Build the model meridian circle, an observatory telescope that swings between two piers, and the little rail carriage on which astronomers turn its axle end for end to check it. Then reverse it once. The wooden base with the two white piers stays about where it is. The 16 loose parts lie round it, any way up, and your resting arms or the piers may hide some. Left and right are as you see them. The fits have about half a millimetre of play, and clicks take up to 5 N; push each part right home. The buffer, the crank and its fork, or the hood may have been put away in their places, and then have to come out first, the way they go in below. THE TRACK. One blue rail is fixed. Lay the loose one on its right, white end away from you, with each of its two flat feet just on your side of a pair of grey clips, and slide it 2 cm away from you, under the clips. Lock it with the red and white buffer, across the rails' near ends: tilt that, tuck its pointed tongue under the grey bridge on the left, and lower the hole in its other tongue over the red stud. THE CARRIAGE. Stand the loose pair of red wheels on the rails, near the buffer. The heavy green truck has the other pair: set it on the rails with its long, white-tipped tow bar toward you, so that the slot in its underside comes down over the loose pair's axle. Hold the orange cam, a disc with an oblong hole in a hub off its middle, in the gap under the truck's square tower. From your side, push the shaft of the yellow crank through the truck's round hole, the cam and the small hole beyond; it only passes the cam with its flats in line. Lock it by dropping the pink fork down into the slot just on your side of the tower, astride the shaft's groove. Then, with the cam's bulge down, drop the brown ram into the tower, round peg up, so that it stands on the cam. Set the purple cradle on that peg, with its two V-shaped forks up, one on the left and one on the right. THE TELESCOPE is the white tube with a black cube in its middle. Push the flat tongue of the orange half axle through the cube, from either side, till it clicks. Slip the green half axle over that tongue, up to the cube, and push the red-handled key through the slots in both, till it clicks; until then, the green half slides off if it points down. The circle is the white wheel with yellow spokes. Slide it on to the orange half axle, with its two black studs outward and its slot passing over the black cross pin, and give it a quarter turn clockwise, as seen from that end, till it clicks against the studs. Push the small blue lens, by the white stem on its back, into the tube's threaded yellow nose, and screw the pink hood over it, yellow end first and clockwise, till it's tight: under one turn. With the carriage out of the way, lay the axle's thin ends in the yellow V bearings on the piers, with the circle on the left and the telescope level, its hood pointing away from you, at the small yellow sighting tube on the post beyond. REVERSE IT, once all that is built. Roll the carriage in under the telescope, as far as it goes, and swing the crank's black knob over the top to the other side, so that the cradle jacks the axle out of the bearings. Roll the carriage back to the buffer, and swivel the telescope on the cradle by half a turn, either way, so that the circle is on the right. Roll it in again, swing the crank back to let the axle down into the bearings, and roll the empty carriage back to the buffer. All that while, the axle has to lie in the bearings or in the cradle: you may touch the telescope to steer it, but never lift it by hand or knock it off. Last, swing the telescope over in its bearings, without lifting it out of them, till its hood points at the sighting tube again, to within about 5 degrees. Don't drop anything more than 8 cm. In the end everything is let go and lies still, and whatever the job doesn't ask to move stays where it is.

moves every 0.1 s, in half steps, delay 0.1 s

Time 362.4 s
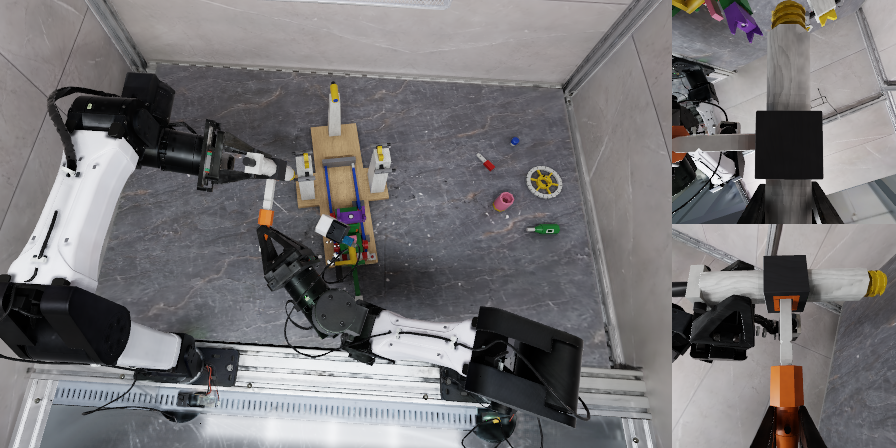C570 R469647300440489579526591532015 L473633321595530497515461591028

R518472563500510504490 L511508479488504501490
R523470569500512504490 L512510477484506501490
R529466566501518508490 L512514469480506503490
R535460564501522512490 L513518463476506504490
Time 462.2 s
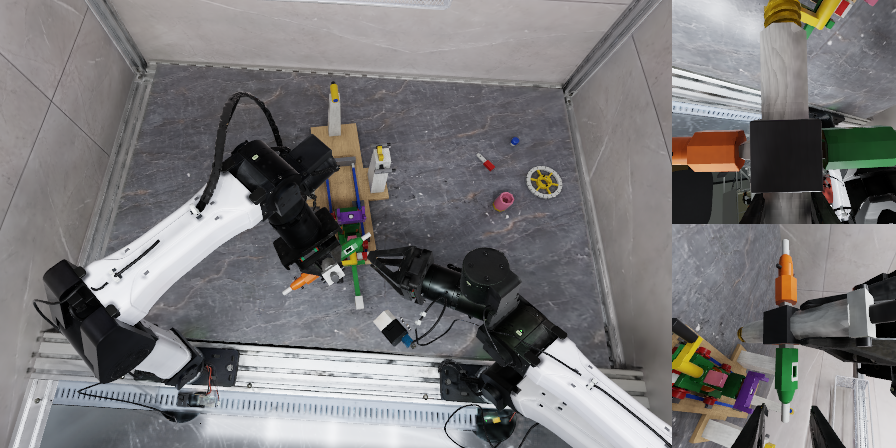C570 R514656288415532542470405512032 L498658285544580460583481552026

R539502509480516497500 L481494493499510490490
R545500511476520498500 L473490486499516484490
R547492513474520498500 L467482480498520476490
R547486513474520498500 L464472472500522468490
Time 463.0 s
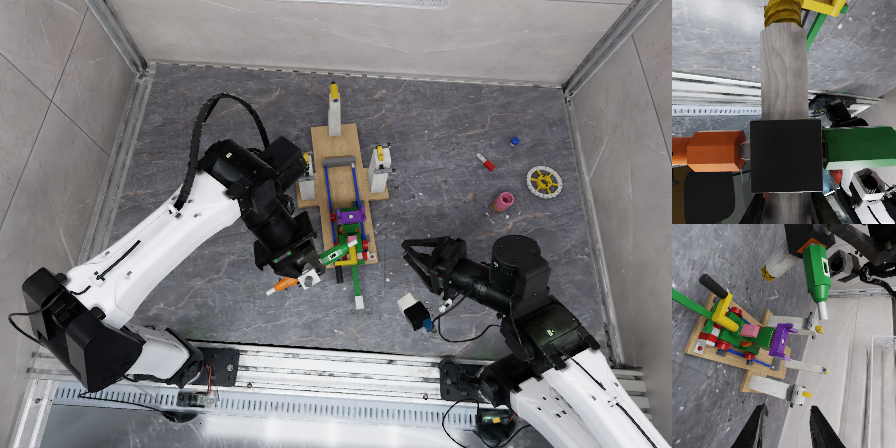C570 R530658293427546551471412537031 L489658282548574454586470542026

R547492509474520498500 L475464464505522456490
R547490507474520498500 L480468469507520455490
R547496507472520496500 L482472475507518453490
R547498507472520496500 L489478481509516453490
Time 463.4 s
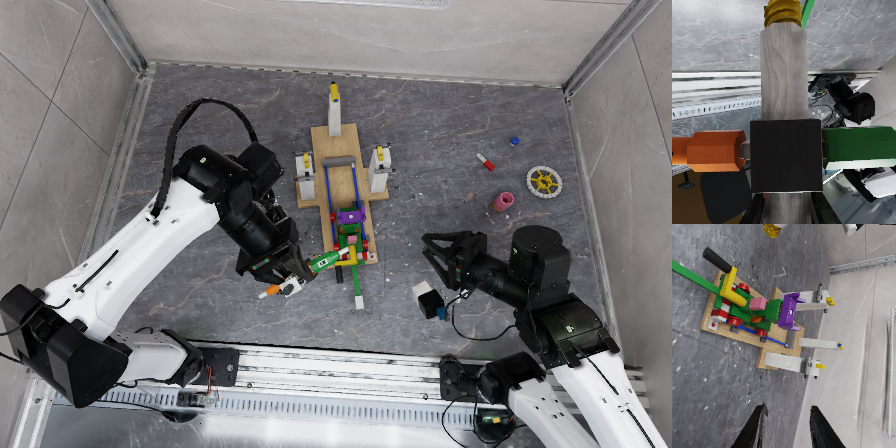C570 R538657295435553555475417550031 L485656279555567451583456534026

R546498505472520498500 L493482484509516453490
R546498501472518498500 L495486488511514453490
R546496497472518500500 L497486492513512451490
R544494495472518500500 L498488496513508451490
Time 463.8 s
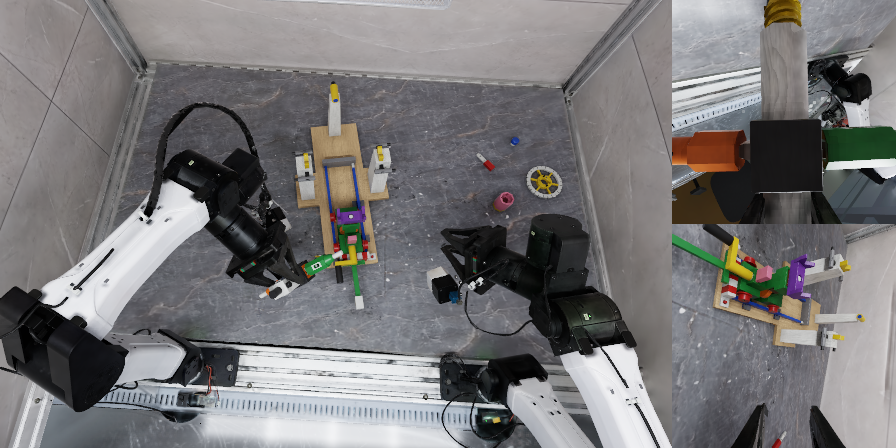C570 R547657298444561555481425563031 L483657279562560449577443528026

R544494495472518500500 L500490502515506451490
R544496495472516500500 L502494506518504449490
R544496495472516500500 L505496512520504448490
R544498495472516500500 L505502516523502450490
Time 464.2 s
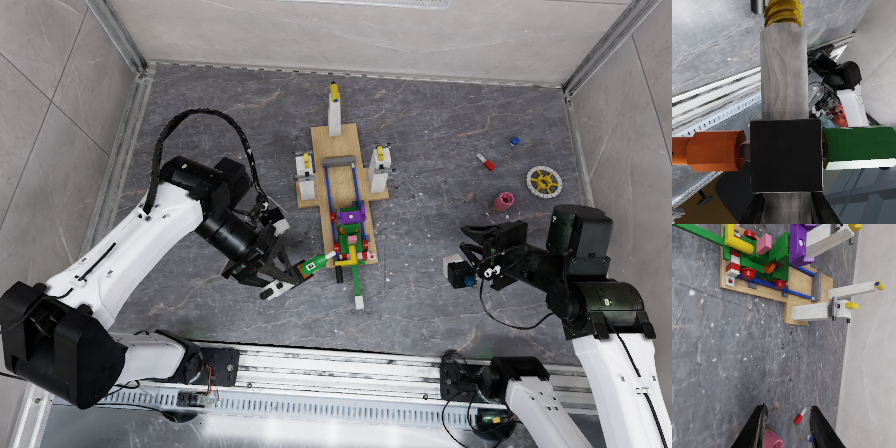C570 R555657299451569554489434574031 L481659279570551450568430523026

R544496495474516500500 L505504520523500450490
R544498495474518498500 L506512522521496452490
R546498495472518498500 L506514524521496452490
R546500495472518498500 L504516526523494452490
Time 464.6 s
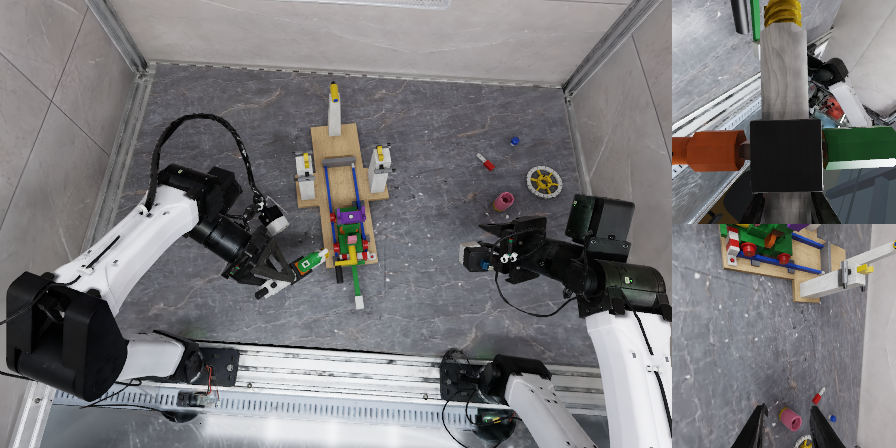C570 R563658300457575550497444583031 L480663281577543453555418517026

R548500497474518496500 L504518530525492454490
R542502495475516494500 L502518528527488454490
R536502493475514494500 L500518526527488456490
R532502492480512495500 L500516526529486456490
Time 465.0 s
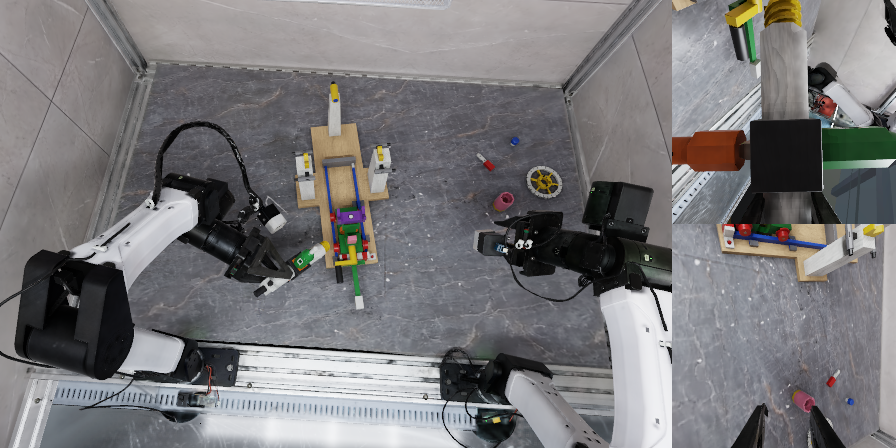C570 R570658302461580545505453588031 L478668284585534459542410511026

R528500492482510495500 L498516526529484458490
R519502491486508497500 L498514522529484462490
R511500491490504497500 L497512520528484466490
R505498492492502497500 L497512518524486470490
